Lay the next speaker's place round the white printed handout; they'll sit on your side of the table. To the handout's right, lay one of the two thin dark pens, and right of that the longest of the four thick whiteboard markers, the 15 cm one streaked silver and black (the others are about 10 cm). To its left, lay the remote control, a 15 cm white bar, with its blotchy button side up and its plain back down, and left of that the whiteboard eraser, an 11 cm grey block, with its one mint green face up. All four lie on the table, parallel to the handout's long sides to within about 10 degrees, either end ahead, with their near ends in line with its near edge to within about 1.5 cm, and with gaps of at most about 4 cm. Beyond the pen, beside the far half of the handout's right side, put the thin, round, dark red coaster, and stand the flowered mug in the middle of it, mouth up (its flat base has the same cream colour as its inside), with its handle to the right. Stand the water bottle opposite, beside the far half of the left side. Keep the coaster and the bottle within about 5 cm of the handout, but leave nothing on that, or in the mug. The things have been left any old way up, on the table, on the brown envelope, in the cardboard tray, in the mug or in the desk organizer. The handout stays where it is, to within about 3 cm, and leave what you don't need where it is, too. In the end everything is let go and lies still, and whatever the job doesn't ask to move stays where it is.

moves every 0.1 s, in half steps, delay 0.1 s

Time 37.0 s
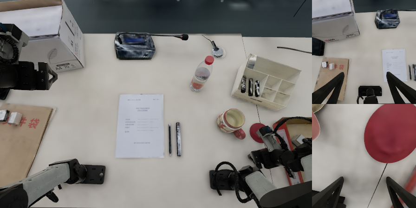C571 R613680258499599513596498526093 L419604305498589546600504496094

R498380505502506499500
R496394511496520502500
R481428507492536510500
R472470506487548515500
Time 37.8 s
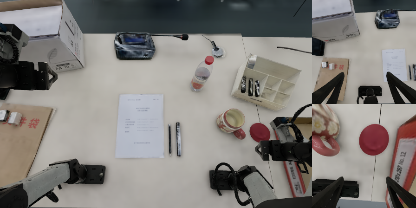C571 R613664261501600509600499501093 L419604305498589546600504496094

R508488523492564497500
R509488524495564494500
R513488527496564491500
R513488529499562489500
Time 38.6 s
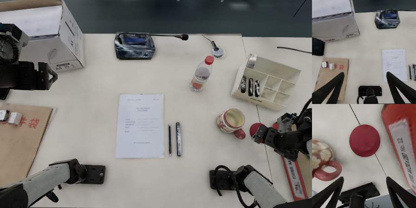C571 R611664264504600499586496449093 L419604305498589546600504496094

R520486539508562483500
R520486539508562483500
R520486539509562482500
R520486539511562482500
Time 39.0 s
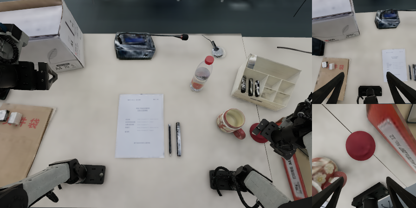C571 R611664267507600497569493428093 L419604305498589546600504496094

R520486539513562481500
R520486539513560481500
R520486539515560480500
R520490539515560480500
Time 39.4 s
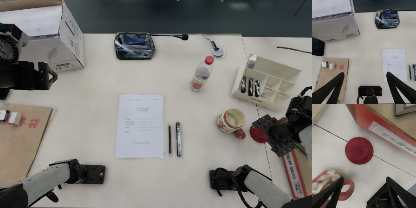C571 R610665270511599496547491412093 L419604305498589546600504496094

R521492541517560479500
R521514541518556481500
R520532539519552480500
R516548530515538484500
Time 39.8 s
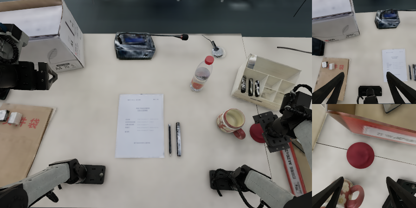C571 R611666274516599497522493403093 L419604305498589546600504496094

R513554518509524487500
R514546516508514490500
R514534520508508490500
R513526518508506490500
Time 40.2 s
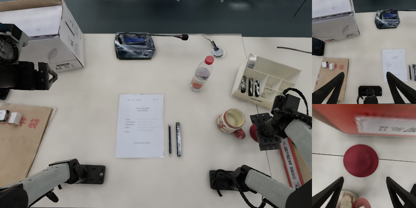C571 R611675274518598497511495401093 L419604305498589546600504496094

R512522516507504490500
R510522511505502491500
R509520509503502492500
R508520507501502493500
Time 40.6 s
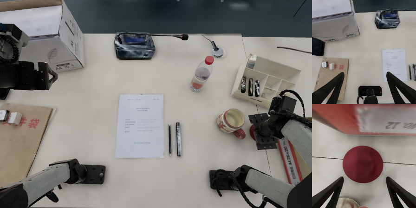C571 R611679276519598499510497400093 L419604305498589546600504496094

R508518507501502493500
R508516507501502493500
R507512506501502493500
R505512502499502494500
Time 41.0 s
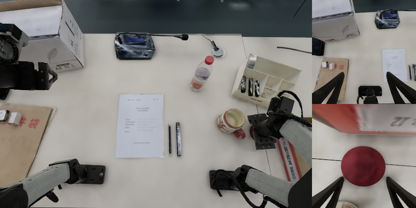C571 R611680276519598499510497400093 L419604305498589546600504496094

R505512502499502494500
R505512502501502493500
R505512502501502493500
R505512502499502494500
R505512502499502494500
R505512502499502494500
R505512502501502493500
R505512502499502494500
R505512502499502494500
R505512502501502493500
R505512502501502493500
R514510507501502493500
R521510512499502494500
R528508513501502493500
R533508513501500493500
R500500500500500500500
R500500500
R488500499
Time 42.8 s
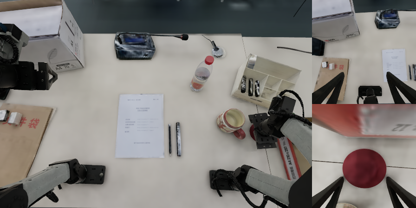C571 R612680276519598499509497400093 L419604305498589546600504496094

R488500499
R496500500
R500498500501502497500
R509498500
R516498501500502496500
R515498504
R520498504
R523498507501500493500
R524498509501500493500
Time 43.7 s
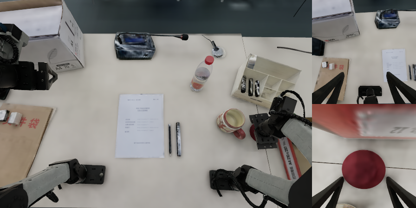C571 R613680276519598499509497400093 L419604305498589546600504496094

R524498509501500493500
R525500511501500493500
R524502509501500493500
R519506509499500494500
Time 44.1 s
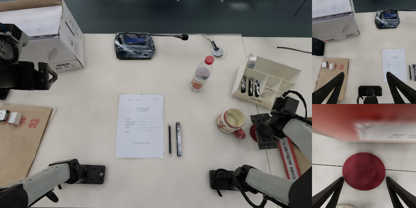C571 R614680276519598499509497400093 L419604305498589546600504496094

R517506508499500494500
R516504506499500494500
R516506506499502494500
R514506507499502494500
R513506505499502494500
R513506505499502494500
R515506504499502494500
R515506504499502494500
R513506505499502494500
R514506507499502494500
R513506505499502494500
R515506504499502494500
R515506504499502494500
R518500505499502494500
R522496505499502494500
R522496505499502494500
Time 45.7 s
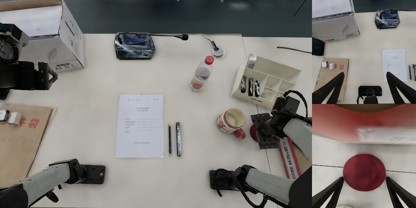C571 R615680276520598499509497400093 L419604305498589546600504496094

R520496504499500494500
R517496508501500493500
R517496508501500493500
R517496508501500493500
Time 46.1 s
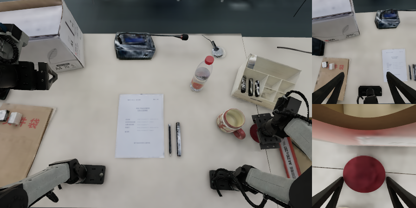C571 R616680276520598499509497400093 L419604305498589546600504496094

R514496507501500493500
R514498507
R511500506
R509504505
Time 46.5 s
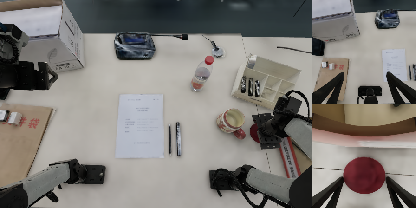C571 R617680276521598499509497400093 L419604305498589546600504496094

R505506502
R503506501
R500506500
R499506498
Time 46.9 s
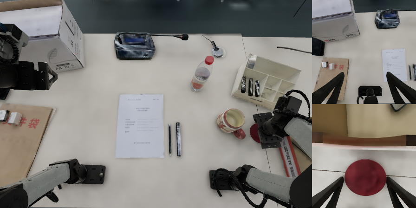C571 R618680277523597499509497400093 L419604305498589546600504496094

R499506498
R497506499
R497506499
R499506498
R499506498
R497506499
R497506499
R499506498
R499506498
R497506499
R497506499499500503460
R497506499499500503460
R497506497499500503460
R497506497499500503460
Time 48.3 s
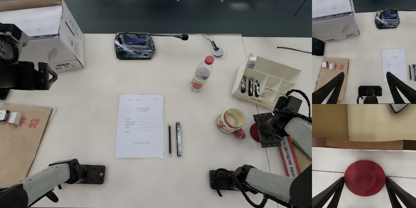C571 R618680277523597499509497400089 L419604305498589546600504496094

R497506497499500503460
R497506497
R497506497
R497506497
R497506497
R497506497
R497506497
R497506497
R497506497
R497506497
R497506497
R497506497
R497506497
R497506497
R496480495
R496452495
R497412497
R496374500
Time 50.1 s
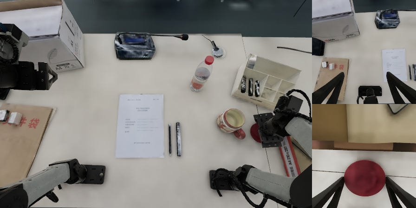C571 R618679277523597498509496400089 L419604305498589546600504496094

R491354495
R482354480
R463370473492494506490
R447378472488490508490
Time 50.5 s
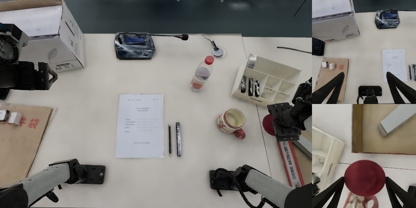C571 R621658282526597504509502400089 L419604305498589546600504496094

R426404479490484507490
R412426486492478506490
R404456487492476506490
R405470491494476505490
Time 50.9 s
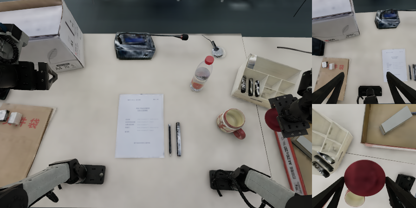C571 R613645283524597504520499402089 L419604305498589546600504496094

R409482498496476502490
R411488504500478500490
R415494507503478501490
R418502505503480501490
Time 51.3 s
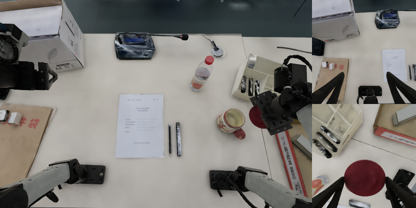C571 R599645287522597505536497407089 L419604305498589546600504496094

R420508504500480500490
R419516507500478500490
R421518510500478500490
R421522515500478500490
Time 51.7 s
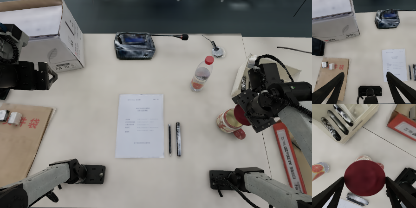C571 R586646290521597509550497414089 L419604305498589546600504496094

R422520517500478500490
R422520517500478500490
R423516518503478501490
R420512522504476500490
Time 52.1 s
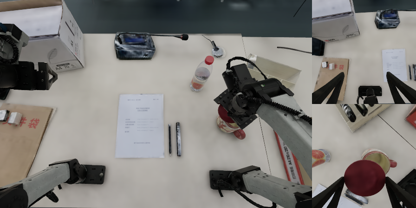C571 R574651293519598510563495422089 L419604305498589546600504496094

R419508525505476502490
R416506528505476502490
R415502531506476504490
R413500532506474504490
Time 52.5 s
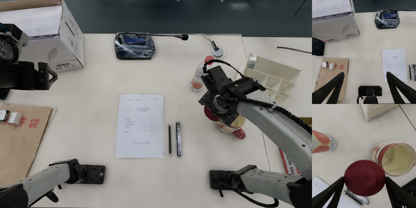C571 R562656297519598512574494433089 L419604305498589546600504496094

R412502530506472504490
R412502528506470504490
R412504528506470504490
R412502528504468505490
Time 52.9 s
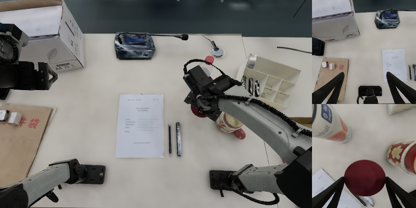C571 R549659302516598515582495443089 L419604305498589546600504496094

R410504529503468503490
R409506527503468503490
R415520522502470504490
R423532516502472504490
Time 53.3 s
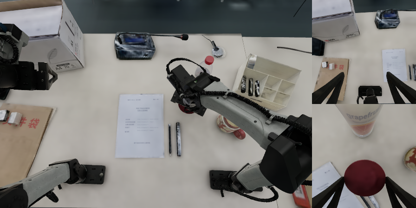C571 R537663307514597518590495456089 L419604305498589546600504496094

R441544510502478504490
R451546508503482505490
R462538504503488507490
R474536497501490506490
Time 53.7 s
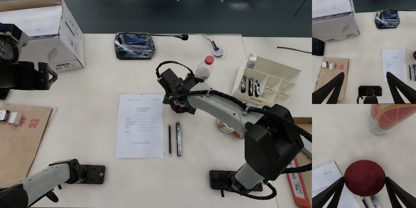C571 R530671311512597520593496464089 L419604305498589546600504496094

R482536489499492503490
R483534486496494502490
R484530485496494502490
R484524485496494502490
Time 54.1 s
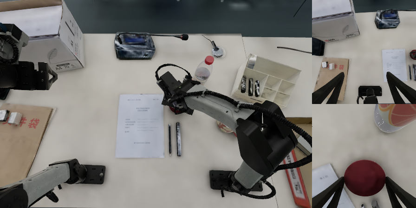C571 R530677312512597521594496466089 L419604305498589546600504496094

R487516482496496502490
R487516482496496502490
R489518481496496502490
R491522480496496502490
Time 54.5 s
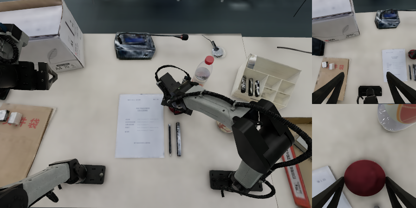C571 R529679312511597522594497466089 L419604305498589546600504496094

R490522478494496501490
R491516480496496500490
R489512481496496500490
R489512481494496501490
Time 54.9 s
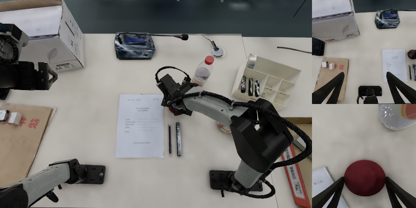C571 R529680312511597522594497466089 L419604305498589546600504496094

R489512481494496501490
R489512481496496500490
R489512481496496500490
R489512481496496500490
R491512480494496501490
R492512482495496503490
R494512483493498503490
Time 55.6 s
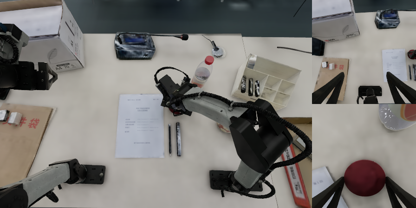C571 R529680312512597523594496466089 L419604305498589546600504496094

R494512483493498503490
R494512483493498503490
R492512484493498503490
R494512483493498503490
R494512483493498503490
R494512483493498503490
R494512483493498503490
R494512483493498503490
R494512483493498503514
R494512483493498503506
R494512483493498503505
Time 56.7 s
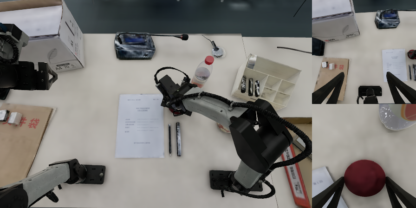C571 R529680312512596523594497467091 L419604305498589546600504496094

R496510482492498502500
R499512483492498502500
R499510483492498502500
R498486490496500500500
R498462496499502498500
R501424493
R503386492
